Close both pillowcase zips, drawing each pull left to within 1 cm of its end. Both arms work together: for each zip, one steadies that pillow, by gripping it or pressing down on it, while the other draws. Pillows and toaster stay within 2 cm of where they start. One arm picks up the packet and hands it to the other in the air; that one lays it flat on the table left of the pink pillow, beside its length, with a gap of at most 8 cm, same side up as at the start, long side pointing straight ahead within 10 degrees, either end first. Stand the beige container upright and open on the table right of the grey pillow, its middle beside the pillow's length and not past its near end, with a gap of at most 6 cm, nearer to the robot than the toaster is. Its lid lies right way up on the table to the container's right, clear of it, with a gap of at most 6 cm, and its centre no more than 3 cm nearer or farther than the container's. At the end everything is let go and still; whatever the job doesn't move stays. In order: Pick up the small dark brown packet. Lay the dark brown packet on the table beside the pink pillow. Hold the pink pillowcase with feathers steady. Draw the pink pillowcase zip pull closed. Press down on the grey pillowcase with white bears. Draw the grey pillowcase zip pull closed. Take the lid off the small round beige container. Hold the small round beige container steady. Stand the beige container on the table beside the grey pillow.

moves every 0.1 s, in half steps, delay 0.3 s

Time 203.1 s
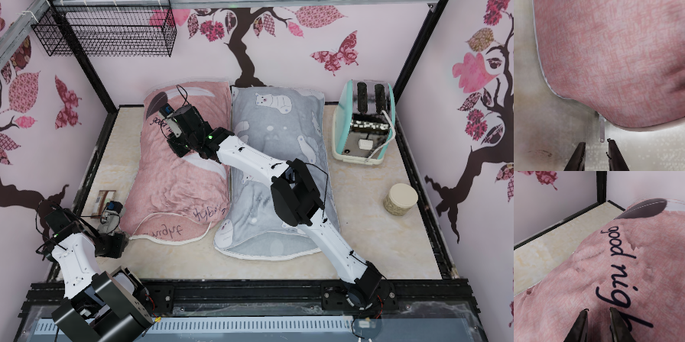C556 R431677403435554553563500577020 L397708331508590543599499483020

R646408441494524498500 L539422521506498492500
R653440444488526492500 L539422524506494492500
R657458446486528488500 L541422528507492493500
R656464443486526488500 L543422533507492493500
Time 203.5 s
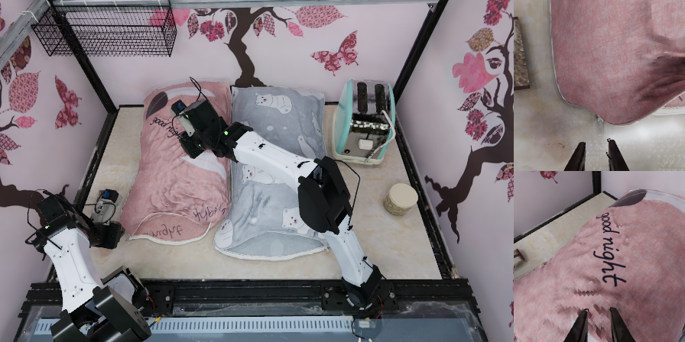C556 R447666391440560553567501575020 L399696334509588547598501480020

R657462439486526488500 L551426542509494494500
R656460436486526488500 L559430549511494495500
R656460436486526488500 L569436556511498495500
R656466433485526487500 L571440562511498495500
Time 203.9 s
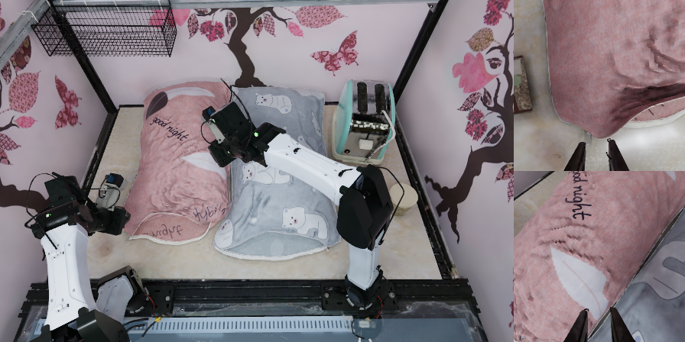C556 R472666380454573551575501566020 L406684341512585551597501476020

R653478430485532487500 L571438570513498495500
R649488425483536489500 L573436571516498494500
R640504413480544491500 L575432572518500495500
R632514408480550494500 L576430573519502493500
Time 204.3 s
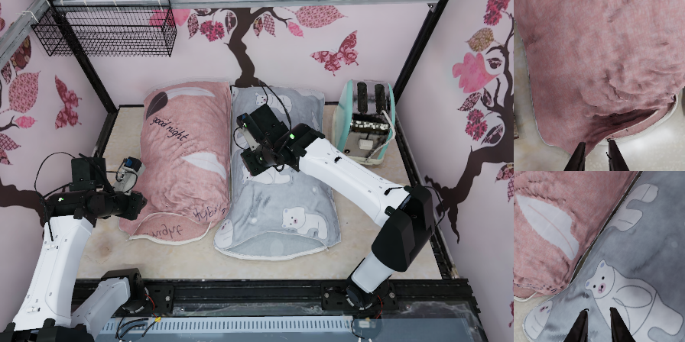C556 R496663368467582546582501557020 L420677348518584552595499468020

R623526400477554494500 L578428574519502493500
R618532396477556494500 L579430572519502493500
R614534396477558494500 L583432573519504493500
R611536396479558495500 L586434572517506492500
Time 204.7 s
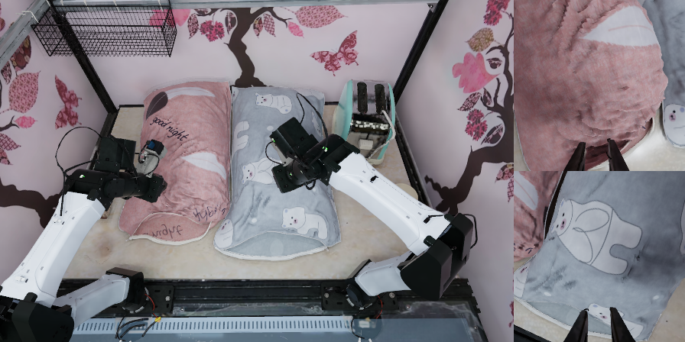C556 R518667353482591539592501540020 L433671358523582553592499461020

R597546406484554499500 L592440574517506492500
R585558417492548502500 L598448573517506492500
R560576439499536504500 L606462569514508493500
R539588456506524506500 L611472568512508493500
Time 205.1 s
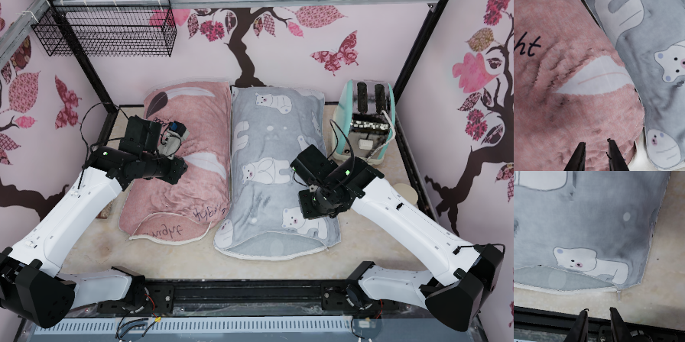C556 R536675334496596526599500516020 L448665368529579554589499454020

R521580476508514506500 L615480565510508492500
R505566489512508508500 L618484565509508494500
R496540502514506507500 L617486562509508494500
R493526507514504507500 L617486562509508494500
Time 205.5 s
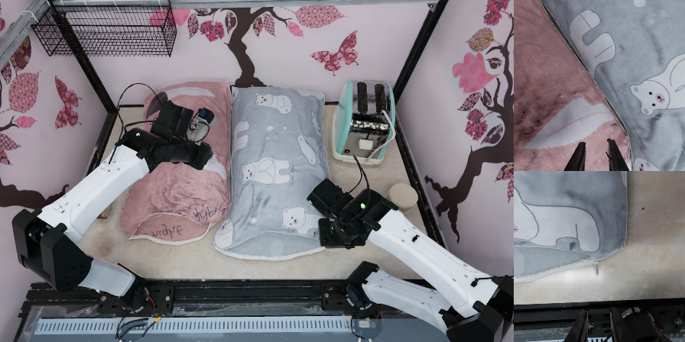C556 R548690320503598518600497500020 L465664378534578553585500447020

R491506518514504507500 L617488559508508496500
R490496522516504508500 L617490559506510494500
R489490524516502508500 L615494555505510496500
R490490522514502507500 L609500549501510498500
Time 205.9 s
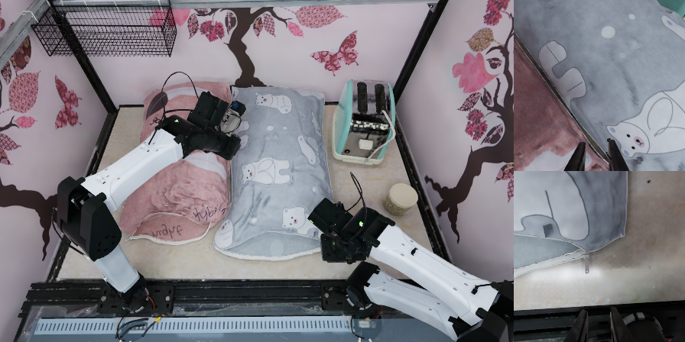C556 R550699316504598517600496499020 L484666387538577551580500440020

R491490520513502506500 L594502539500508500500
R491490520513502506500 L581502530500508500500
R491490520513502506500 L557500519
R491490520513502506500 L543494515501504498500
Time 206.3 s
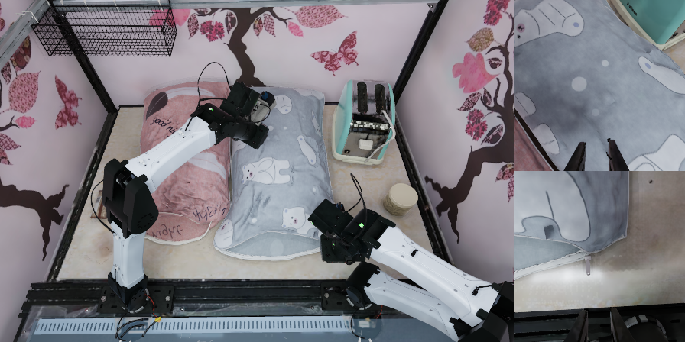C556 R549700316503598518600497498020 L504667397543575550576500435020

R492490519513502506500 L523494506
R492490519513502506500 L509498497
R493490517511502505500 L506498494
R494492516509502504500 L506496494
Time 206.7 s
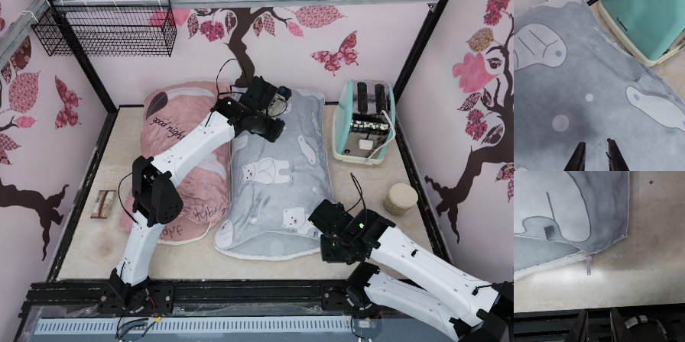C556 R549699316503598518600497498020 L514667403545574550574500433020

R494492516509502504500 L506496494
R496492514509502504500 L506496494
R496492514509502504500 L506496494
R496492514509502504500 L506496494
R496492514508502503500 L506496494
R496492514508502503500 L506496494
R495494511508502503500 L506496494
R495494511508502503500 L506496494
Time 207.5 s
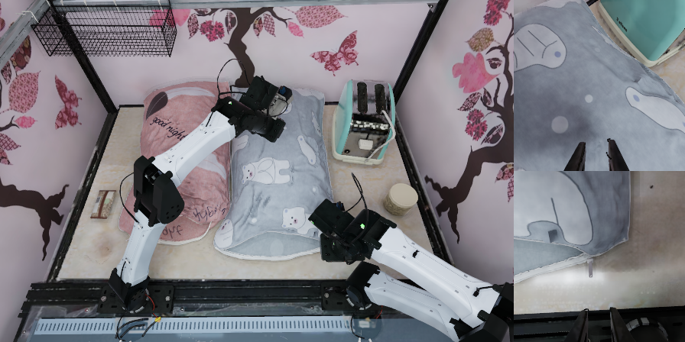C556 R549699317502598520600498498020 L514667403545574550574500433020

R496494509506502502500 L505496496
R496494509505500503500 L504496498
R496494509505500503500 L503496499
R494494508505500503500 L502496501
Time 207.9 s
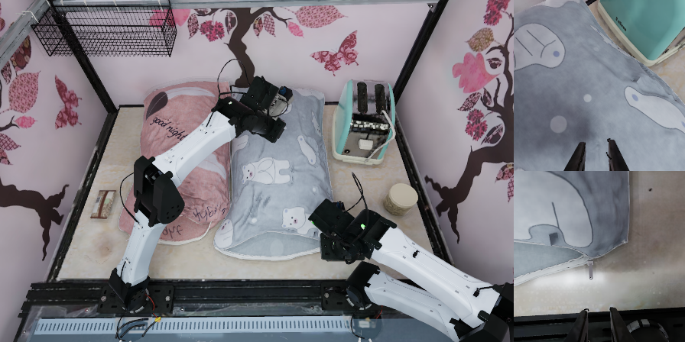C556 R549699317502598521600498498020 L514667402545574549574500433020

R494494508505500503500 L502496501
R494494508505500503500 L503496499
R494494508505500503500 L504496501
R494494508505500503500 L503496502
R494494508 L503496502
R496494509
R496494509
R494494508
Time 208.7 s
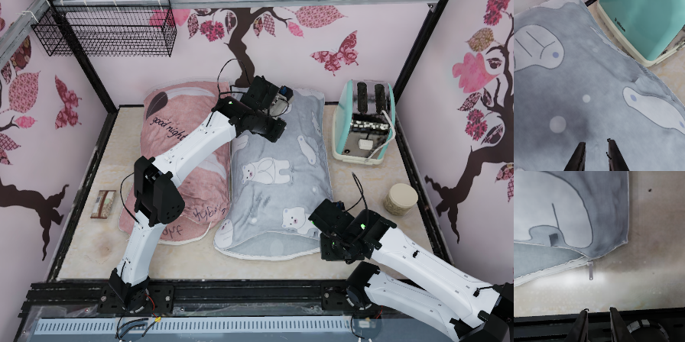C556 R549699318502598521600498497020 L514667402546574550574500432020

R496494507
R496494507
R496494507
R496494507
